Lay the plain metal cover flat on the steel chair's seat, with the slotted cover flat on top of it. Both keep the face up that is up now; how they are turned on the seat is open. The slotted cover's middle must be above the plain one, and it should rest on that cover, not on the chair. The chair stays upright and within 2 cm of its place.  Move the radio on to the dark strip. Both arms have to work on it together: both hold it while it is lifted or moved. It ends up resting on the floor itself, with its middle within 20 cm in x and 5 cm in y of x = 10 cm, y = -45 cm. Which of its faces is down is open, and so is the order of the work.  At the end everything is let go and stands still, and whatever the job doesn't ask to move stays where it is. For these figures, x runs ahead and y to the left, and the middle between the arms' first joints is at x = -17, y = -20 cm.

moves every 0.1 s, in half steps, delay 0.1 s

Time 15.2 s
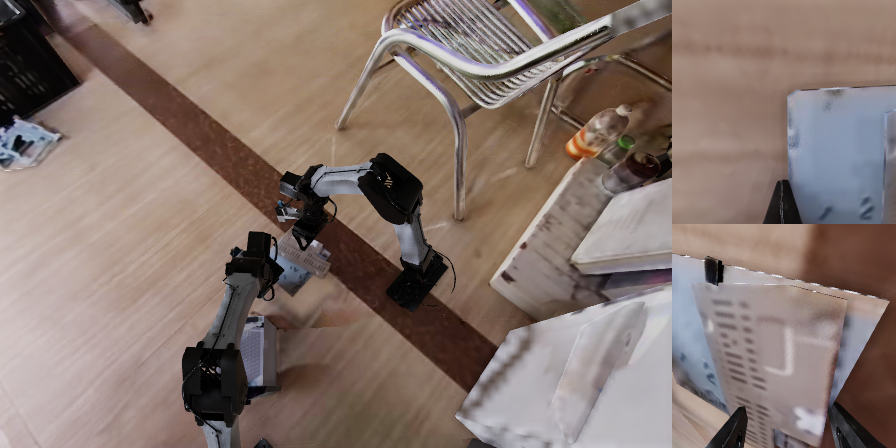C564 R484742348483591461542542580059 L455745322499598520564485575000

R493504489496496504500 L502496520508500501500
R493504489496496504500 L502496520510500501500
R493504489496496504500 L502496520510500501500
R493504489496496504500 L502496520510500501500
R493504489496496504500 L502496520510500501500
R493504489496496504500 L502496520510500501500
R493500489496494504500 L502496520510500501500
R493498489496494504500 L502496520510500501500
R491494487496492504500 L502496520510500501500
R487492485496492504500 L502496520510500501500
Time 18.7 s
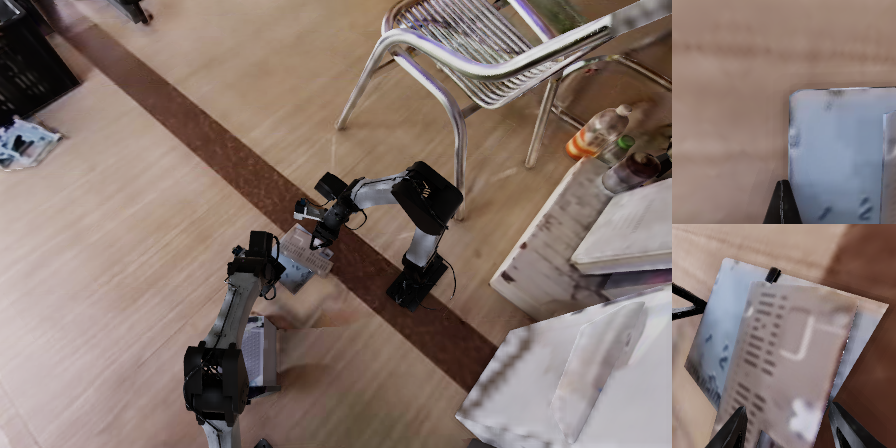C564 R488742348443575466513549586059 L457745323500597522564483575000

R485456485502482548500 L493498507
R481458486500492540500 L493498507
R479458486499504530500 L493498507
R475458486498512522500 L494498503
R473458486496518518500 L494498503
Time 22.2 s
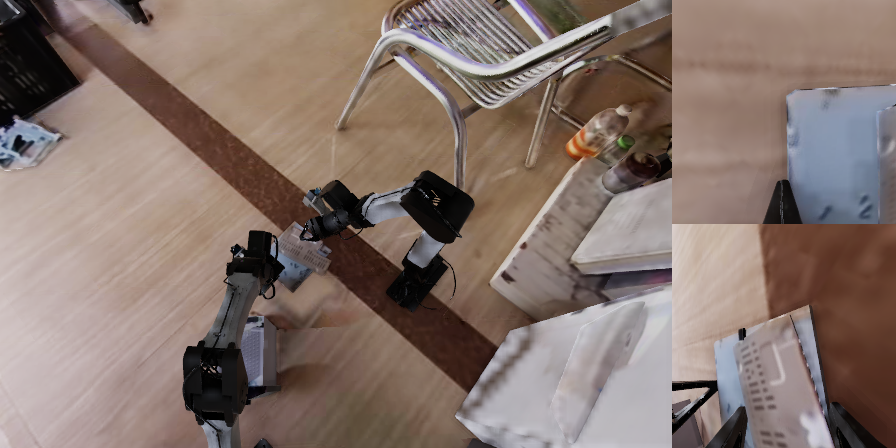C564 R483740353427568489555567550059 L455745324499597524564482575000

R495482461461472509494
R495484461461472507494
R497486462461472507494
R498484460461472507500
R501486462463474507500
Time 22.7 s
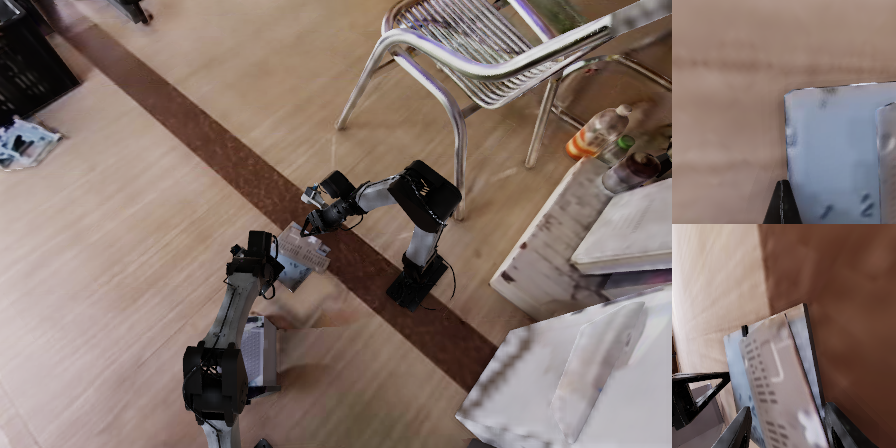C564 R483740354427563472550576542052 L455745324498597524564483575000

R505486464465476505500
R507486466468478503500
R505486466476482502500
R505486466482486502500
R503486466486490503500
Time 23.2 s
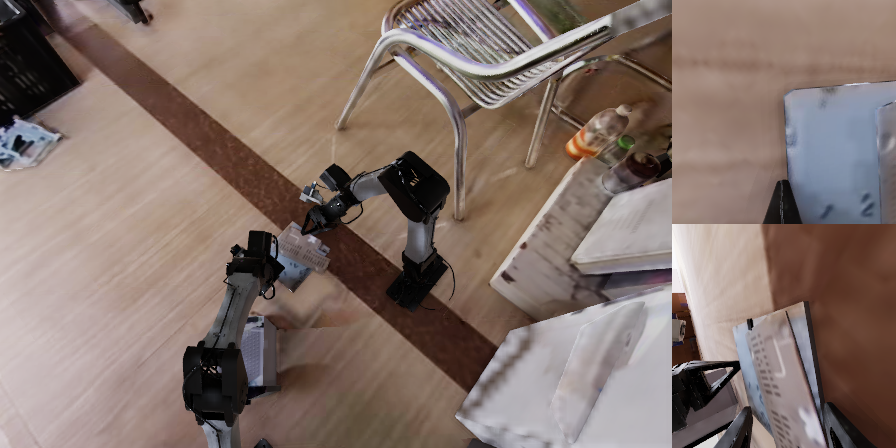C564 R483740355429558460545581537052 L455745324498597524564483575000

R503486468484490501500
R503486468484492501500
R503486468484492501500
R503488468484492501500
R503488468484494501500
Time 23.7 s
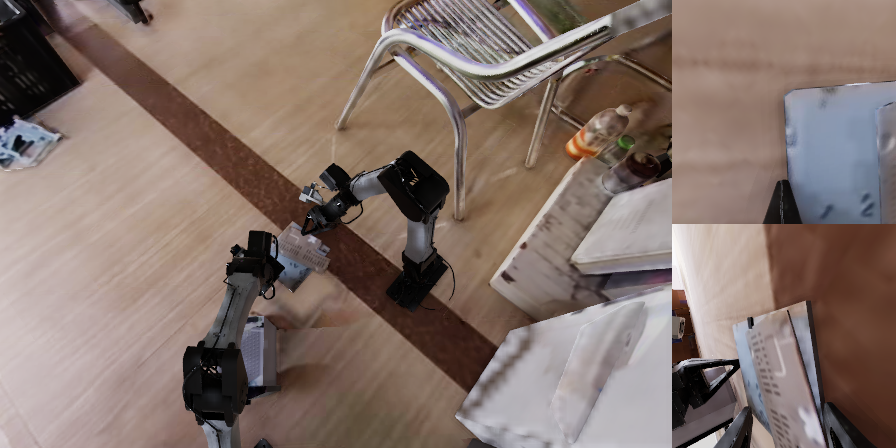C564 R483740354429558459544581538052 L455745324498597524564483575000

R503488468484494501500
R503488468484494501500
R503486468484494501500
R503486468484494501500
R503488468484494501500
R502486476484490499500
R504486482486486497500
R503484488486484497500
R505484494490484497500
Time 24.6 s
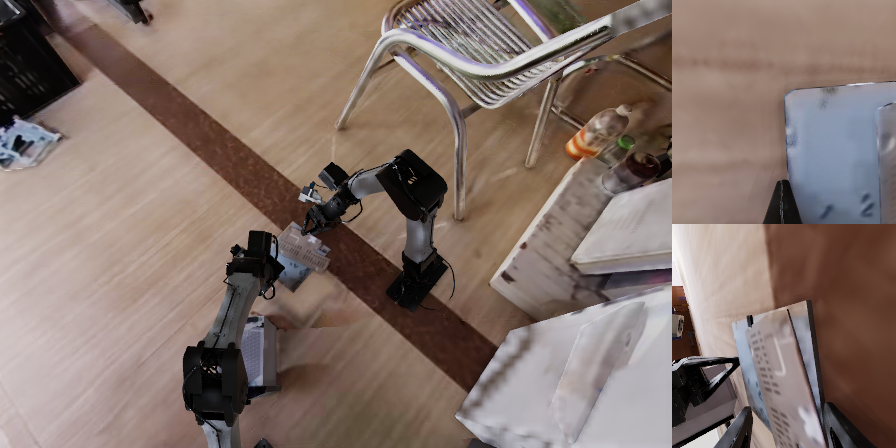C564 R483740354431558456545581537052 L455745324498597524564483575000

R504484500494484497500
R503482506496484498500
R501482506503480494500
R502480504509476489500 L496500500
R502480498515472485504 L492500499
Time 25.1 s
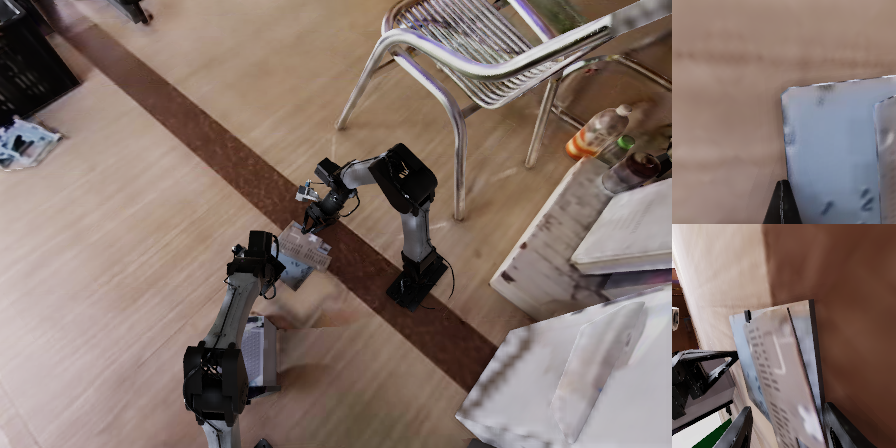C564 R483740356439560448544580541052 L457745325501597525564480574000

R503480494518470481500 L488500497
R505482488520468478505 L484502495497496506500
R509488489520468474500 L485502493495496506500
R518500496527470470500 L479504484493496507500
R522506502529472470500 L476508480489494507500
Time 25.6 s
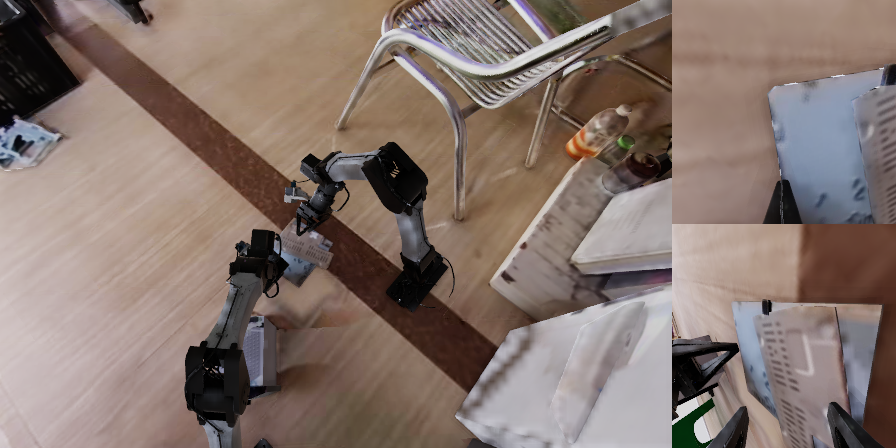C564 R481737354454568443541573555057 L460743327503596529565476572000

R524508504533472473500 L476510476489494507500
R522510506536472475500 L482510478489496507500
R521512510538472475500 L485508483492496505500
R519512512538472477500 L487506489494498503500
R515512515536478481500 L491506493
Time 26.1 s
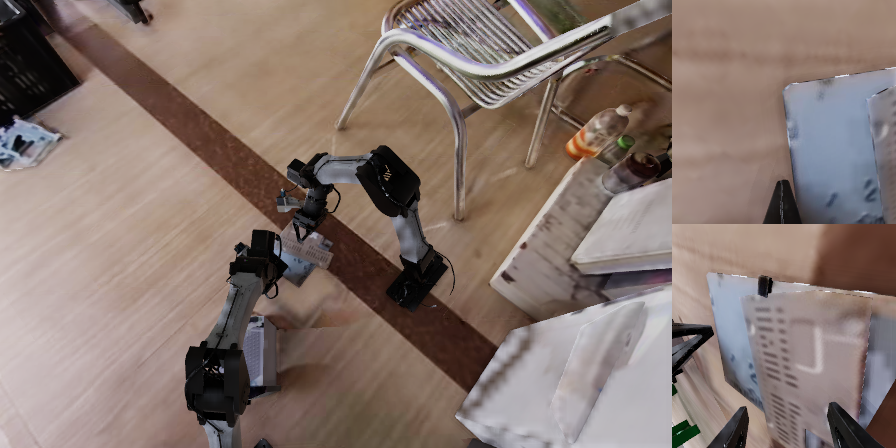C564 R482738351472580447536560572057 L458744325500597526565480573000

R515510517532482483500 L494504497
R514512519523490486500 L496502502
R512514519519494488500
R510516519517498489500
R511520517515498491500
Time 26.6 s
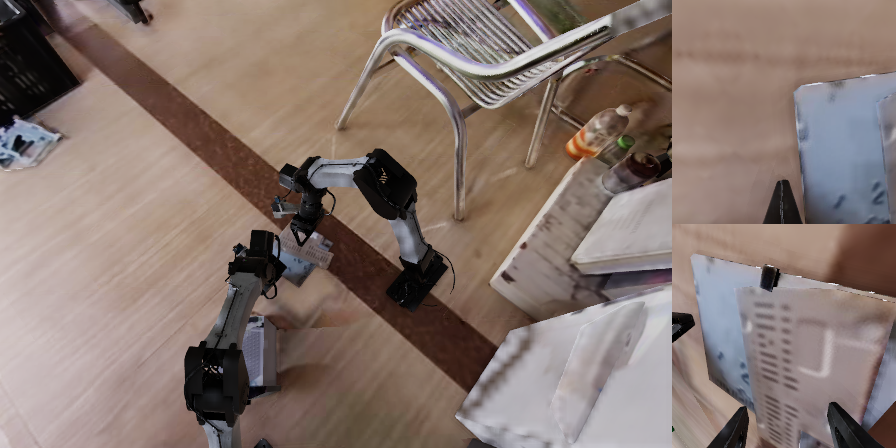C564 R482739350480586452532552579057 L457744324500597524565482574000

R509520517515498491500 L501502506
R507522515515498491500 L499502512
R507524513515498491500 L501502516
R505524512515498491500 L501502514
R505524512515500491500 L503502512
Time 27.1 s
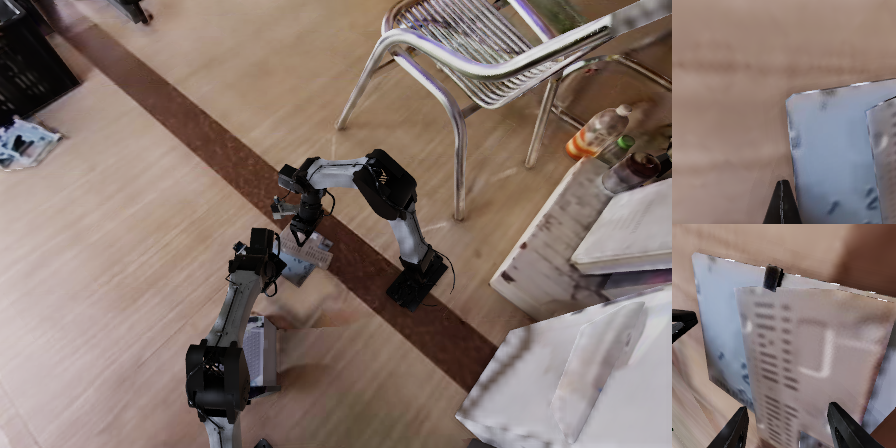C564 R481739349480586452531551580057 L457744327500597525565481574000

R505524512515500491500 L503502510
R507524515515500491500 L503502506
R509524517515500491500 L504504502
R509524517515500491500 L504504502
R509524517515500491500 L504502502
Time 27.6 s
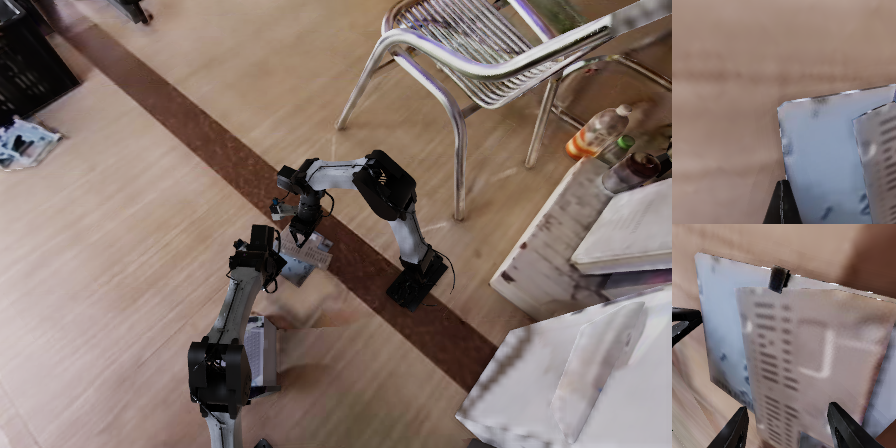C564 R481739348481586453531551580057 L457744328499597524565482574000

R508524519513502491500 L504502502
R508524519513502491500 L504504502
R510524519515502491500 L504504502
R510524519515502491500 L504502502
R510524519515500491500 L504502502
R510524519513500491500 L504498504
R510524519513500491500 L504498504
R510524519515500491500 L504498504
R510524519515500491500 L504498504
R512524521515500491500 L504498504
R514524525515500491500 L504498504
R516524527513500491500 L504498502
R517522530513500491500
R517516530513500491500
R517512530515500491500
R517506530513500491500
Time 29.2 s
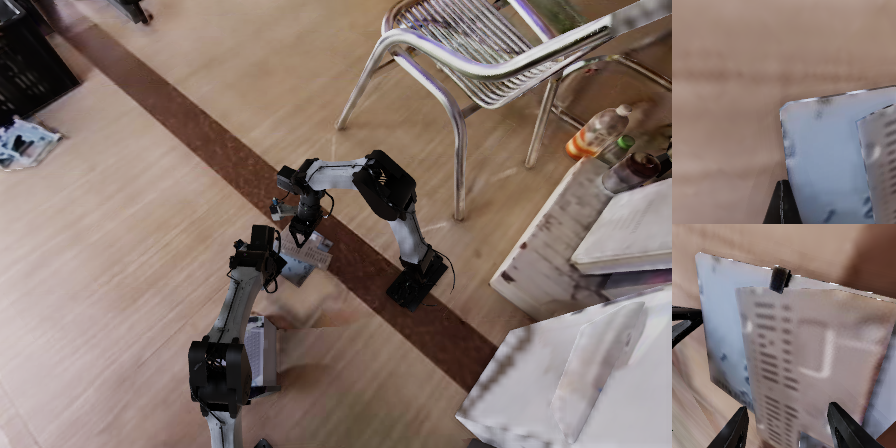C564 R481739348481586453531551580057 L457745328499597524565483574000

R517500530513500491500
R521492534513500489500
R523486538513500489500
R522486550513498491500
R521486558513494493500
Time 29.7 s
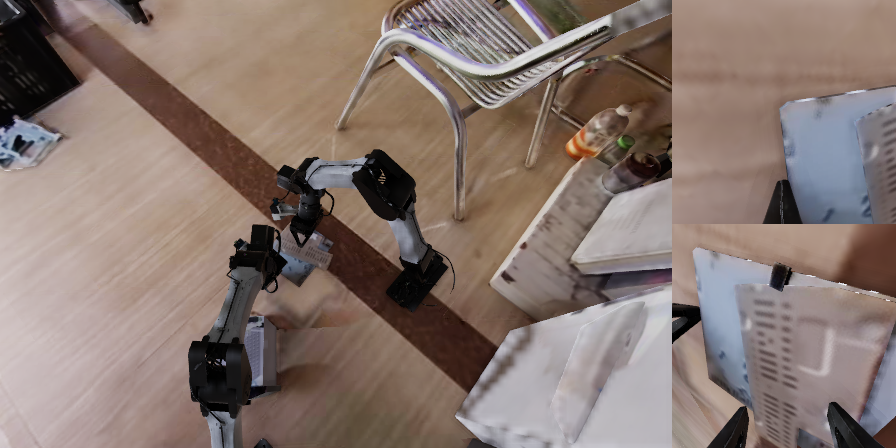C564 R482739349482586453531550581057 L457745328500597525565481574000

R519490554513494493500
R522496548511492493500 L498500496
R523500540511492493500
R519500538511494493500
R517502534510496495500
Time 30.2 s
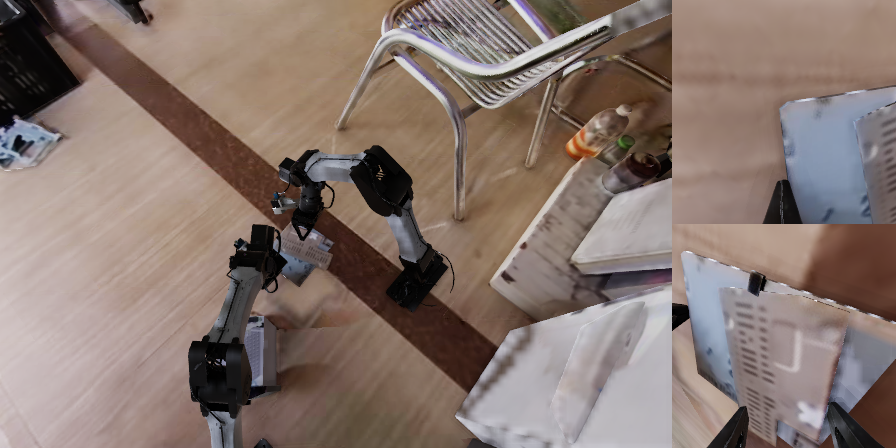C564 R483740355485587453527550582057 L457745329500597525565481574000

R513504529510498495500
R514506527510500495500
R514510525510500495500
R512508525510500495500
R512508525510500495500
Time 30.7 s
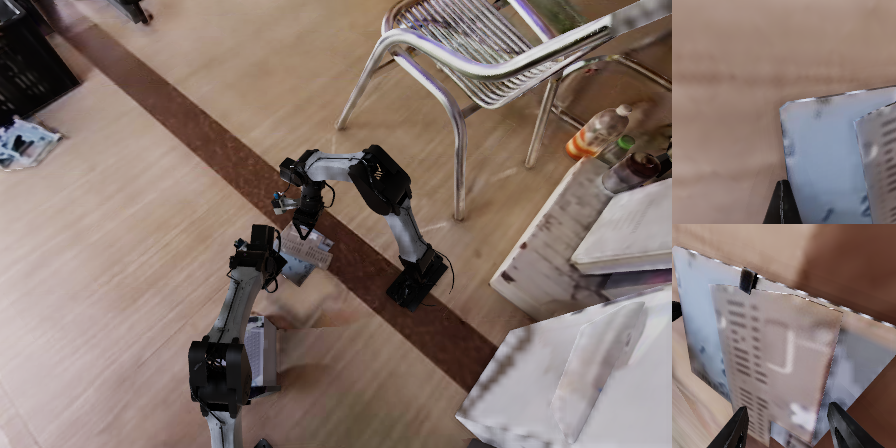C564 R483740355485587452526550583057 L457745329500597525565481574000

R514508525510502495500
R512508525510502495500
R512508525510502495500
R512508525510502495500
R510508523510500495500
R510508519510500495500
R510508519510500495500
R510508519510500495500
R508508519510500495500
R509508517508500495500
R509508517508500495500
R509508517508500495500
R509508515508500495500
R509508515508500495500
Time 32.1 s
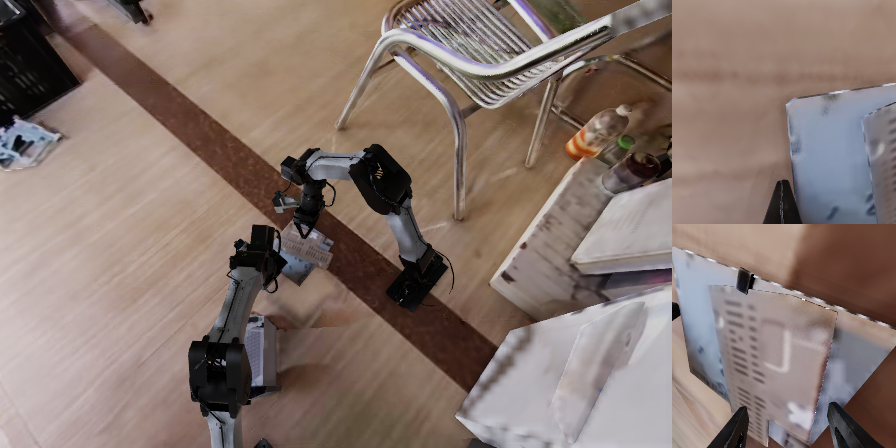C564 R483740357485587453526550583057 L457745328500597524565481574000

R507508515508500495500
R507508513508500495500
R509508513508500495500
R507508513508500495500
R507508513508500495500
R509508513508500495500
R507508513508500495500
R507508515508500495500
R507494513508500495500
R507480513508500495500
R514482521508500495500
R518482524
R513484515
R506486501
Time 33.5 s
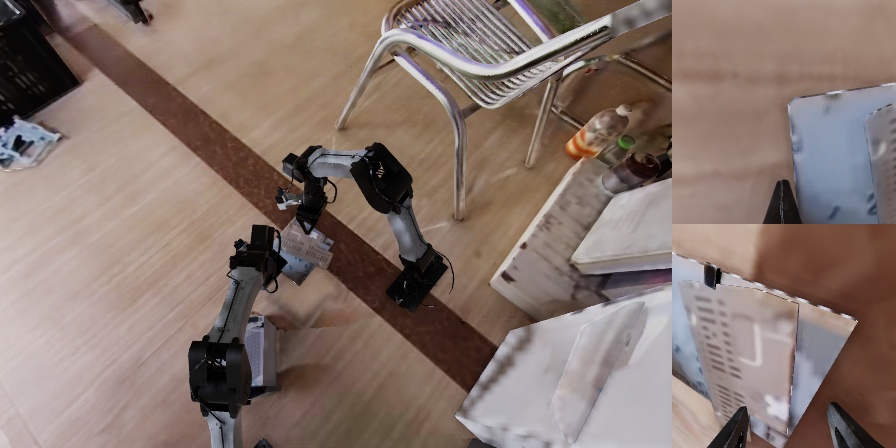C564 R486741362488590459529543586057 L457745328500597524565482574000

R499490490494498503500 L502500502
R495494484492498503500 L506500503
R494496481492498503500 L510500503
R492498479492498503500 L510500505500500498500
R488496475492500503500 L512500505
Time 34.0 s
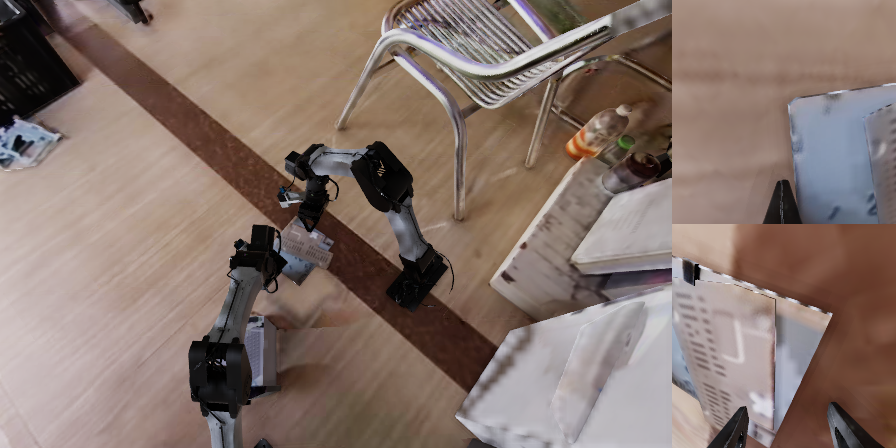C564 R487742364488591460528541587057 L457745328499597524564482574000

R487496469492500503500 L515500507
R483496466492500503500 L519500508
R481496462492500503500 L521500510
R481496462492500505500 L517502512502500496500
R478496458492500505500 L513504513
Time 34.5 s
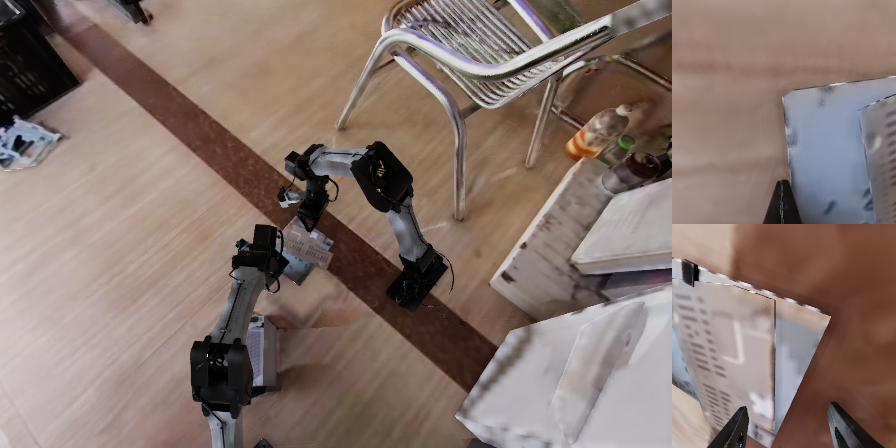C564 R487742363488591461529541586057 L459744328499597524565482574000

R478496454490500505500 L511506515
R480496456490500503500 L511506515
R480494456490500503500 L513508517
R482494456488500503500 L513512515
R484494458488500503500 L513516511
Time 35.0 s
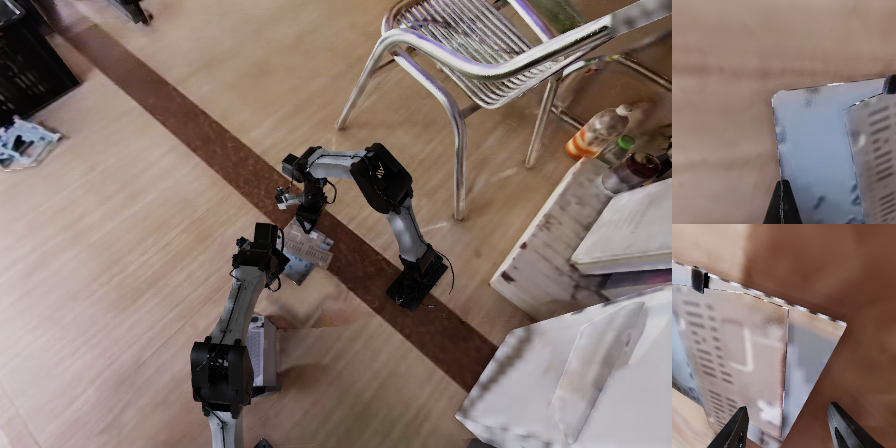C564 R486742362488592462529540587057 L459743330500597526564480574000

R485494461488500503500 L511520507
R487494463488500503500 L510520505
R487494463488500503500 L510520505
R487494463488500503500 L508520505
R487494463488500503500 L508518503
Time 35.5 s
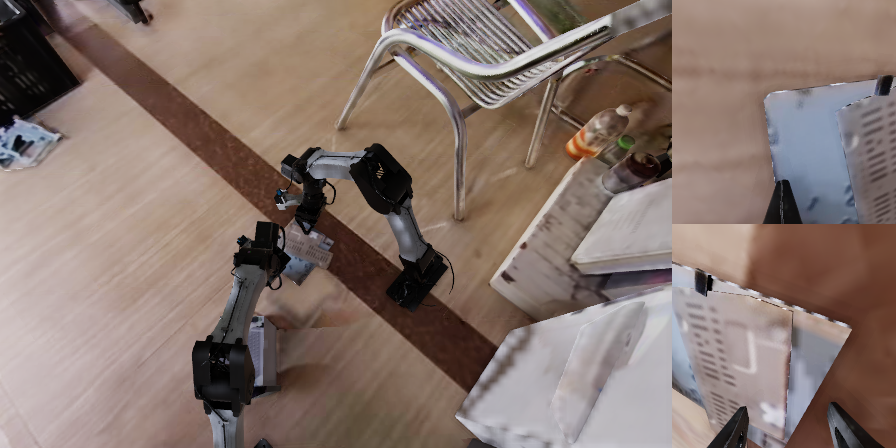C564 R485742362488592462529540587057 L460744331500597526564480574000

R487494463488498503500 L506510503
R487494463488498503500 L506510501
R487494463488498505500 L506510499
R487494463488498503500 L504510496
R487494463488498503500 L504510496
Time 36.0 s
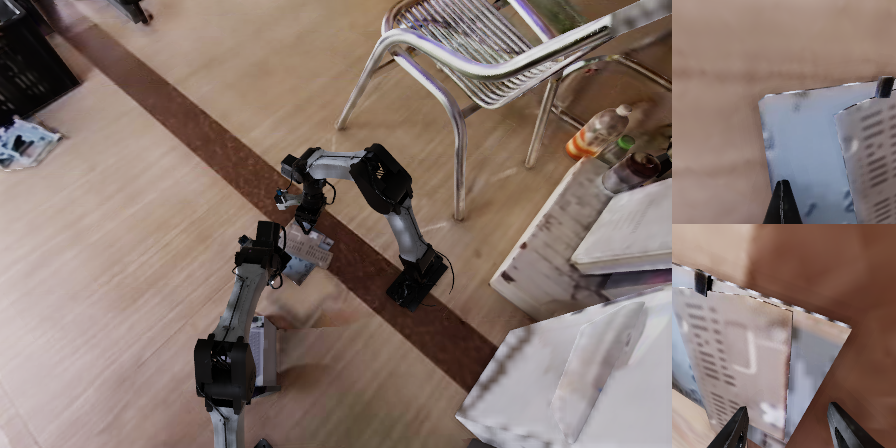C564 R485742362488592462529540587057 L460744331500597526564480574000

R487494463488498503500 L504510496
R487494463488498503500 L502508496
R487494463488498503500 L502508496
R487494463488498503500 L502508498
R487494463488498503500 L502508498
R487494463488498503500 L502508498
R487494463488498503500 L502508496
R487494463488498503500 L502508496
R487494463488498503500 L500508496
R498492474488498503500 L500496496
R509490485488498503500 L500486496
R508486483488498503500 L493484485
R504484476488498503500 L486484475
R502484474488500503500 L483490468
R499486470488500501500 L481494464
R499488470488500501500 L483502466494502499500
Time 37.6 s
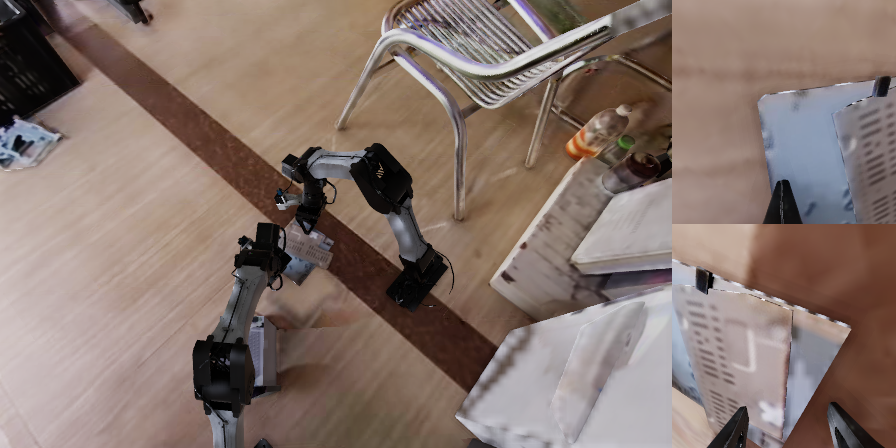C564 R485742362488591461528541587057 L461744331501596529564477573000

R499492468488500501500 L485506469490502501500
R499496470488502501500 L485512469488502501500
R499498470488502501500 L487516469488500503500
R501500470488502501500 L488514473488500503500
R498502472488502501500 L490510475488500503500
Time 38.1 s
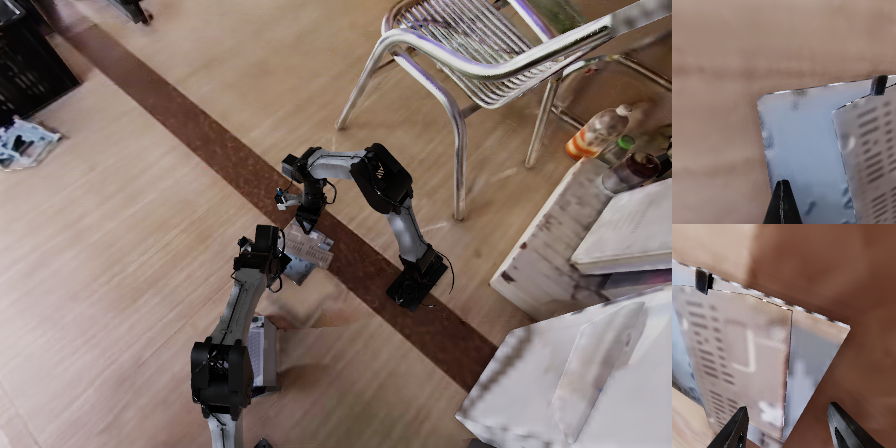C564 R485742362488591462527540587057 L461744331502595530564476573000

R498502472488502501500 L492510481488500503500
R498502472488502501500 L493510485488500503500
R499502470488502501500 L493510491488500503500
R499502470488502501500 L494510497490500503500
R499502470488502501500 L492510497492500501500
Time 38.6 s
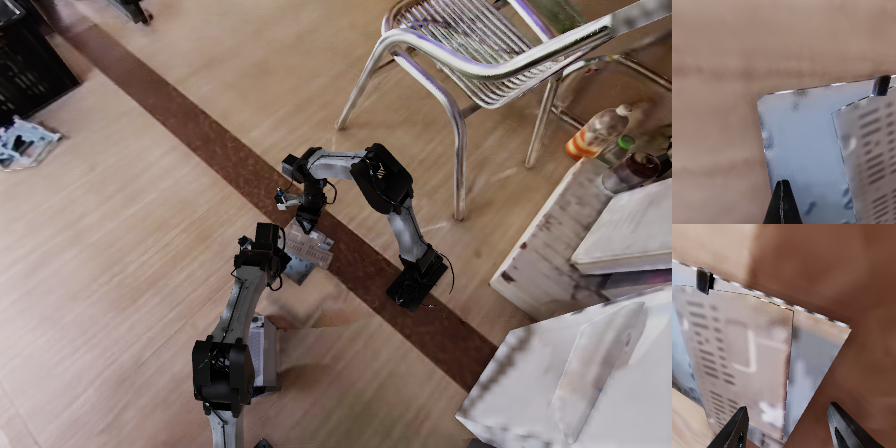C564 R485742362487592462527540587057 L461744331502596528564477574000

R497502468488502501500 L494510497494500501500
R497502466488502501500 L494510497494500503500
R495502465488502501500 L494508501494500503500
R495502463486502499500 L494508501494500503500
R495502463486502499500 L492508495494498503500
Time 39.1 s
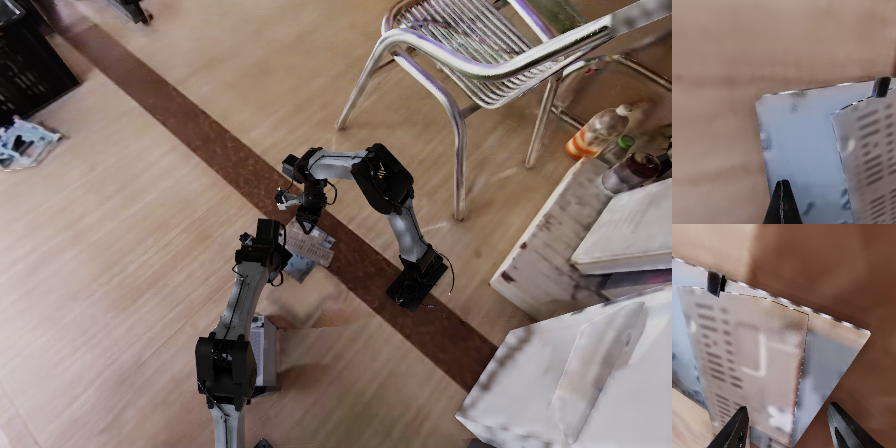C564 R485742362487592462528540587057 L462744334503596527564477573000

R495502463486500499500 L491508491494498503500
R495502463486500501500 L491508489496498504500
R495502463486500501500 L491508489496500504500
R495502463486500501500 L491508489496500504500
R495502463486500499500 L491508489496500504500
R495502463486500499500 L491510489496498504500
R495502463486500501500 L491508489496498504500
R495502463486500501500 L491508489496498504500
R495502463486500499500 L491510489496500504500
R495502463486500499500 L491510489496500504500
R495502463486500499500 L489510489496500504500
R495502463486500501500 L491508489496498504500
R495502465486500501500 L495492493496498504500
R495502467486500499500 L496474496496498504500
R495502469486500499500 L493462491496500504500
R494502471486500499500 L489454485
